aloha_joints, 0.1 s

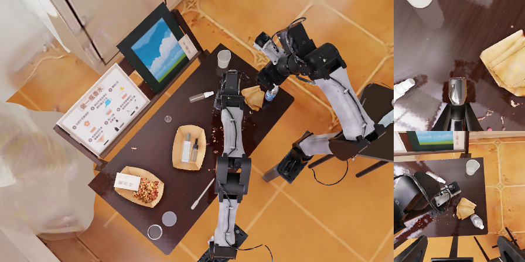R joints -14 76 99 -84 -5 -11, 273 -278 303, 47 -2 -88, -3 -100 1, 92. L joints -51 134 113 -45 6 10, 338 -209 47, 18 -37 -91, -89 -45 1, 18. Camera 128 215 1230, 18 -20 -96, -75 -67 0
[-0.885, 2.336, 1.980, -0.782, 0.106, 0.183, 0.19, -0.237, 1.329, 1.726, -1.474, -0.079, -0.186, 1.00]

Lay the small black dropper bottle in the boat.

[-0.842, 2.173, 1.820, -0.747, 0.112, 0.219, 0.00, -0.237, 1.329, 1.726, -1.474, -0.079, -0.186, 1.00]
